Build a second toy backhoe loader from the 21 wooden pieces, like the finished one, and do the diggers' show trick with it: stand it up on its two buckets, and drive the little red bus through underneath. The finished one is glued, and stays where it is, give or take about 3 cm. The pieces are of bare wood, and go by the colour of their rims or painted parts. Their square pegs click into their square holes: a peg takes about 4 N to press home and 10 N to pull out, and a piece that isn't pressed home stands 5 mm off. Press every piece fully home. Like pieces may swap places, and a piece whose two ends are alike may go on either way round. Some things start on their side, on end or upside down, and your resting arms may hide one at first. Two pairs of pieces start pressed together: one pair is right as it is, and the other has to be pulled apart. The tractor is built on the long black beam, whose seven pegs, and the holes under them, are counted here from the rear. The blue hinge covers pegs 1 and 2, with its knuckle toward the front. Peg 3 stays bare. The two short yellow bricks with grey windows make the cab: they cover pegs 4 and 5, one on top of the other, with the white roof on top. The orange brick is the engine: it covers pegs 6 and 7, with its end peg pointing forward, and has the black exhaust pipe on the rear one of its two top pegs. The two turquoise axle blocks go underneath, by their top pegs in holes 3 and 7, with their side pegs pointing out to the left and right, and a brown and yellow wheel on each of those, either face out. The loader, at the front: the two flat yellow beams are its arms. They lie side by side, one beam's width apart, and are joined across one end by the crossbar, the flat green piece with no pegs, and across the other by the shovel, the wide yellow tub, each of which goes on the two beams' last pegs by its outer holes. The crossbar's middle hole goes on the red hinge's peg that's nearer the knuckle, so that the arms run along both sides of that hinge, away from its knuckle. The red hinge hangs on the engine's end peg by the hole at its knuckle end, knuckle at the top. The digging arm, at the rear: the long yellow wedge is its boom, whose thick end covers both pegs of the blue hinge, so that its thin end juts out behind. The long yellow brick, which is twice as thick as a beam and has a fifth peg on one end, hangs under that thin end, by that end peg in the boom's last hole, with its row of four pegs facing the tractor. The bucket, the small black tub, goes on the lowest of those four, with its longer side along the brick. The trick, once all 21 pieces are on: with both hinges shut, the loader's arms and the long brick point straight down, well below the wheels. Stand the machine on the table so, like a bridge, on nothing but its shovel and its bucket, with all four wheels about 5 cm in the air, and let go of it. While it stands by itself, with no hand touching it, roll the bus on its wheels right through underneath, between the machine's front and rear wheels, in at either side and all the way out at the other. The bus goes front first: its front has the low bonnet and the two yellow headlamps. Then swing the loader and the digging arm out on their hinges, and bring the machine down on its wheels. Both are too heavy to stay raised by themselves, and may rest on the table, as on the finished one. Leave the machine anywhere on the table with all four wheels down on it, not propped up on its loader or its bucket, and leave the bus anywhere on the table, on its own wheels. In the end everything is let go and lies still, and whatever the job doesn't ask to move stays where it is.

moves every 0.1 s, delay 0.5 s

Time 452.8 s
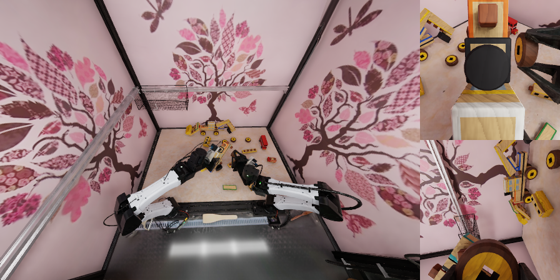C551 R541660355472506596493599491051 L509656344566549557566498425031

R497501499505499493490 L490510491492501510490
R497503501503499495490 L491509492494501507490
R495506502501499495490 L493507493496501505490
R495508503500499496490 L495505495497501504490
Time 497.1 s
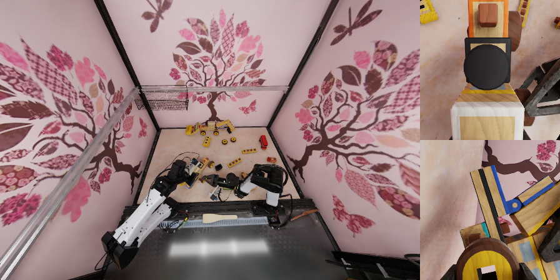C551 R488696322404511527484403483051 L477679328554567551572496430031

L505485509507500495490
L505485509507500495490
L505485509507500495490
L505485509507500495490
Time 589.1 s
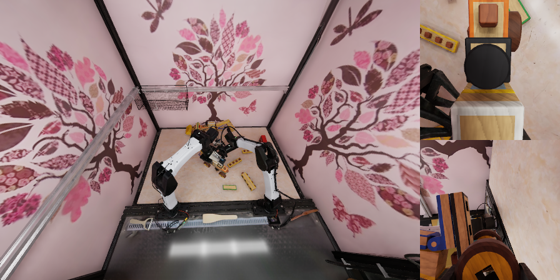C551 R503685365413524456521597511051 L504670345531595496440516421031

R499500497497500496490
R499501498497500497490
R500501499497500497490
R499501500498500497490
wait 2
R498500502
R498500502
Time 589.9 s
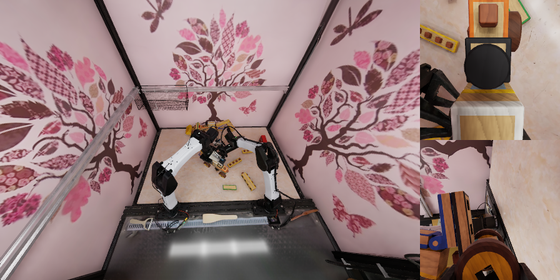C551 R503685365413524456522597510051 L504670345531595496440516421031

R498501502
R498502501
R498502502
R498502502
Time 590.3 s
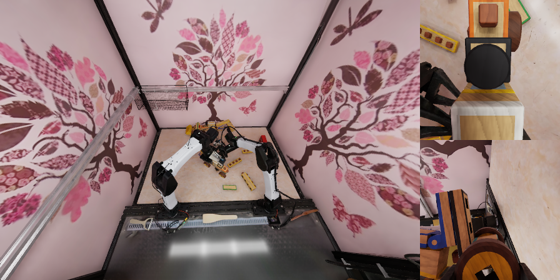C551 R503685365413524456522597508051 L504670345531595496440516421031

R498502502
R498502502
R498502502
R498502502
R498502502
R498502502
R498503501
R499504501
R499504501
R499504500
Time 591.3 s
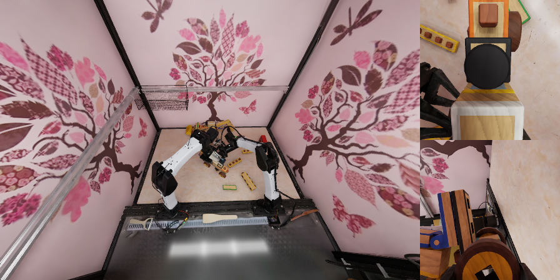C551 R503685365413524456522597508051 L504670345531595496440516421031

R499504501
R499504501
R499504501
R499504501
R499504501
R499504501
R499504501
R499505500
R499505500
R499505500
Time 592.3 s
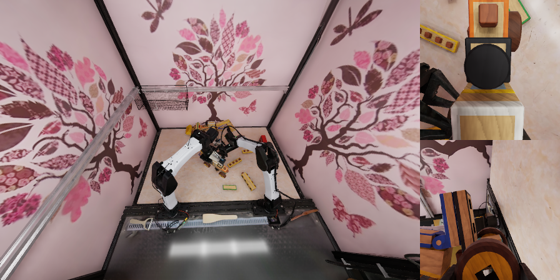C551 R503684365413524456522597508051 L504670345531595496440516421031

R500504500
R500504500
R500504500
R500504500
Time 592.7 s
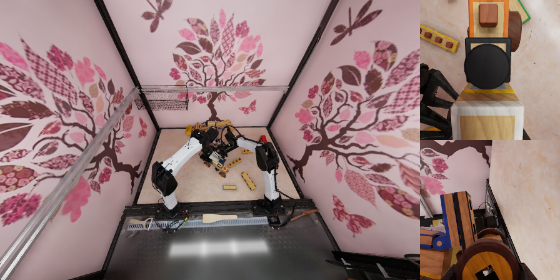C551 R503684365414524456523597509051 L504670345531595496440516421031

R500504500
R500504500
R499505500
R499506499
R499505499
R500505499
R500505499
R500505499
R500505499
R500505499
R500505499
R500505499
R500505499
R500505499
R500505499
R501505499
R501505499
R501505499
R501505499
R501505499
R501505499
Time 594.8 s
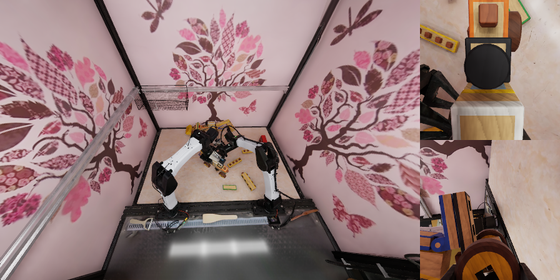C551 R502684365414525456523597509051 L504670345531595496440516421031

R501505499
R501505499
R501505499
R501505499
R501504499
R501503500
R500502500
R500502500
R500503500
R500503500
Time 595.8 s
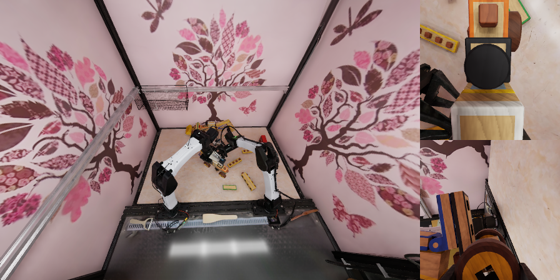C551 R502685365414525456524597509051 L504670345531595496440516421031

R500503500
R500502500
R500502500
R500502500
R500502500
R500502500
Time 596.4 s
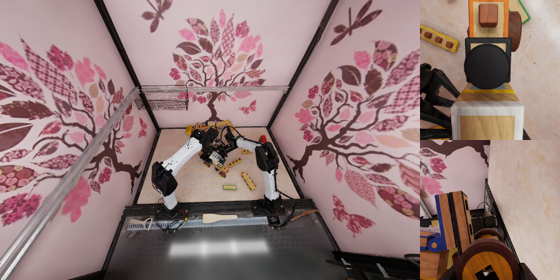C551 R502685365414525456524597508051 L504670345531595496440516421031

R500502500
R500502500
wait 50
R500499500
hold
hold
hold
hold
hold
hold
hold
hold
hold
hold
hold
hold
hold
hold
hold
hold
hold
hold
hold
hold
hold
hold
hold
hold
hold
hold
hold
R500499501501499500490
R500498501
R500498501
hold
R499501502
R499501502
R499501503
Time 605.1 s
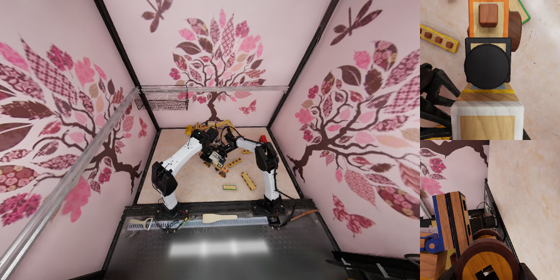C551 R502685364414525455524597508051 L504670345531595496440516421031

R499501503
R499501503
R499501503
R499501503
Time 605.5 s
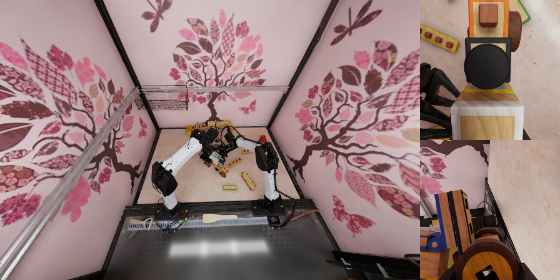C551 R502685364414525455524597508051 L504670345531595496440516421031

R499501502
hold
hold
hold
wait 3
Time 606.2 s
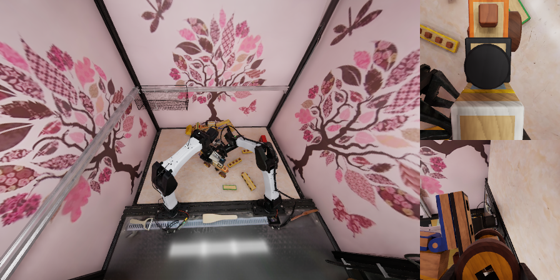C551 R502685365414525455524597509051 L504670345531595496440516421031

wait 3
R499500499
R498500498
R498500497
R497500496499499500490
R497500495
R498500494
R498500494499499499490
R498500495
R498500494499499499490
R497500494
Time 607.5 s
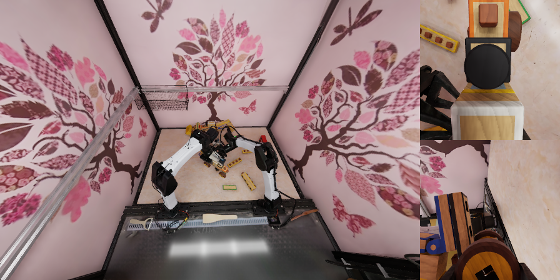C551 R501685364415526455524597510051 L504670345531595496440516422031

R497500493498498499490
R496500493
R497499494 L501500502
R497500494 L501500502
R498500494 L501500502
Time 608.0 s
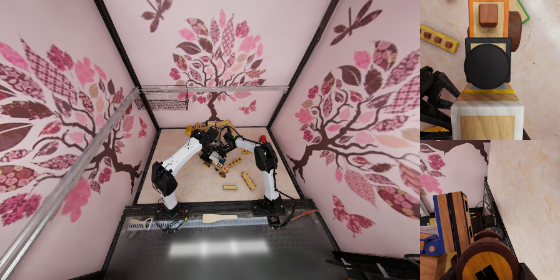C551 R501685364415526454524597511051 L504670345530595496440516421031

R498500494 L501500502
R498500495 L502500503
R498500495 L501500502
R498500495 L502500502
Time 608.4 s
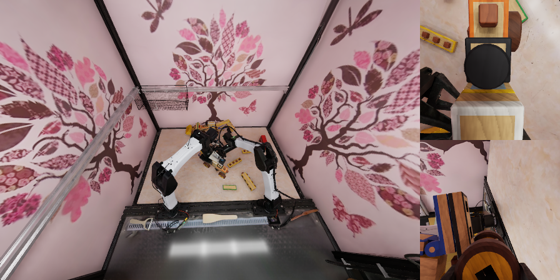C551 R500685363415526454524596511051 L504670345530595495440515421031

R498500494 L502500502
R498500495 L502500502
R498500495 L502500503
R498500495 L502500503
R499499495 L502499503
R499500495 L502500503
R499500495 L502500503
R499500495 L502500503
R505500503499502500490 L502500503
R512500510499504500490 L502500503
R513500511499505500490 L502500503
R513500511498504500490 L502500503
R511500508498504500490
R509500505498503500490 L498501498
R507500504 L497501497
R506500503 L497502497
R505500501 L497501497
R503500499498501500490 L497501497
R503500498 L497501497
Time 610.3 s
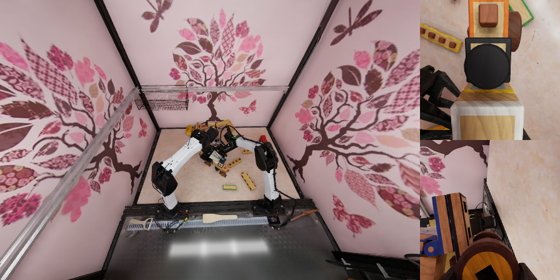C551 R502685365414526456524596510051 L505669346532595498440518422031

R503499498 L497501497
R503499499 L497501497
R503499499499500500490 L497501497
R503498499 L497501497
R503497500 L497501497
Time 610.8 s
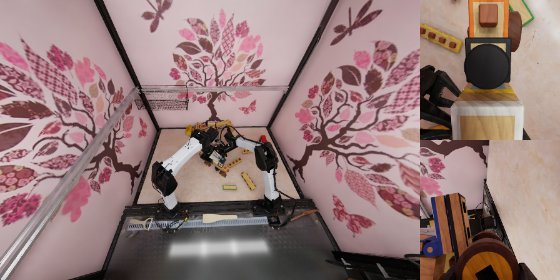C551 R502685365414526456524596510051 L505669346532595498440518422031

R502497501 L498501497
R502497502 L498501498
R502498502 L498501498
R502497502 L498501498
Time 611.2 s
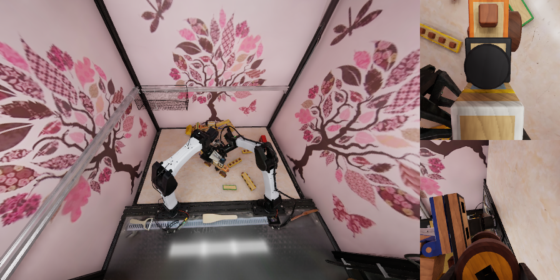C551 R502686365414526456525596510051 L505669346532595498440518422031

R502498502 L498501498
R502498502 L498501498
R501498502 L498501498
R502497502 L498501498
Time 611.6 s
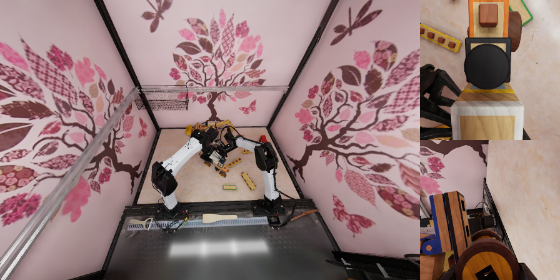C551 R502686365415526455525596509051 L505669346531595497440518422031

R502497503 L498501498
R502498502 L499501499
R501497503
R501497503
R501498503
R501498503
R501497503
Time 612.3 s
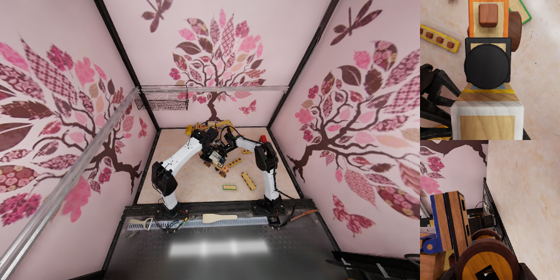C551 R502686365415526455525596509051 L504670346531595497440517422031

R501498503
R501498503
R501497503
R501498503
R501498503
R501498503
R501497503
R501497503
R501497503
R501498502
R501498502
R501498502
R503498504
R505498506500502501490
R505498507
R505498505
R504498503498501499490
R503498503497501497490
R503499503496502495490
R503501502494503492490
R504503501492503490490
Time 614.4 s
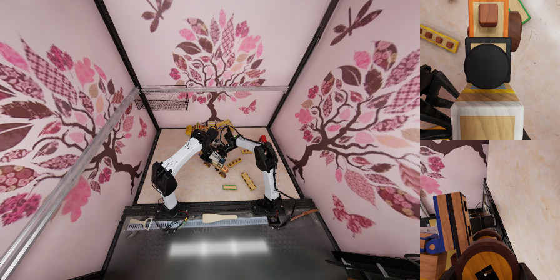C551 R502685365415526455524596510051 L504670345531595497440517422031

R504501502491504488490
R504501503492504490490
R504503502493503490490
R504504501494503493490
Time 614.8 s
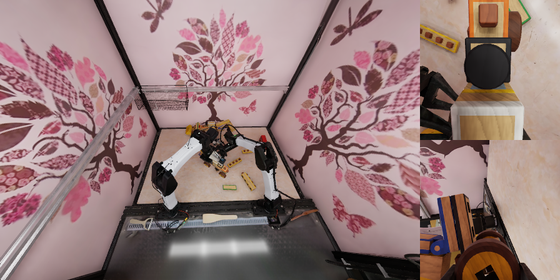C551 R502685365415527455527596508051 L504670345531595497440517422031

R503503501496502495490
R503504500497502497490
R503503500497501497490
R503503500498501498490
